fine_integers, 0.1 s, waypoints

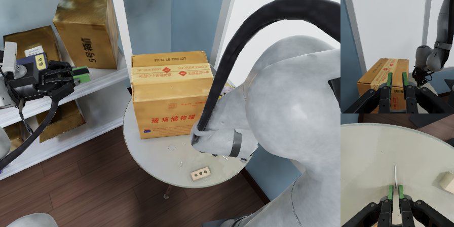R 325 -262 16, 0 0 -100, -63 78 0, 14. L 453 154 399, 13 -99 0, -99 -13 0, 24. Camera 8 2 838, 54 -11 -84, -18 -98 1
32466,-26185,1600,10492,-29593,-52,1403,45279,15403,39874,13085,-11425,13059,2398

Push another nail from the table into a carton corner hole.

32464,-26223,1424,10693,-29528,1,1403,45237,15395,39884,13097,-11433,13041,2360
